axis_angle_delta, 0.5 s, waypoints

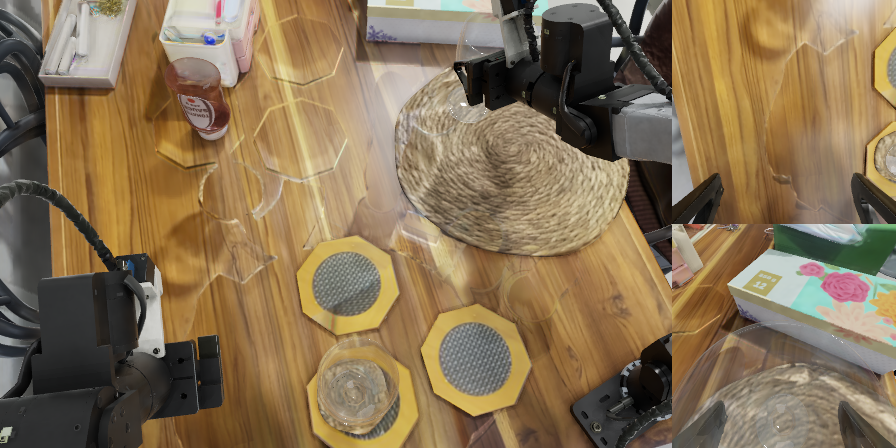R 474 -374 118, 85 -12 -52, -13 -99 1, 82. L 301 182 149, 31 -12 -94, -40 -92 -1, 93. Camera 138 71 714, 34 -20 -92, -51 -86 0

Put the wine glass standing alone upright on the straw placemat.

right position: 0.1 0.0 -0.1; rotation: 0.00 -1.00 -0.04 0.2; gripper: 9.3
left position: 0.0 0.0 0.0; rotation: 0.71 -0.62 -0.33 0.1; gripper: 9.3
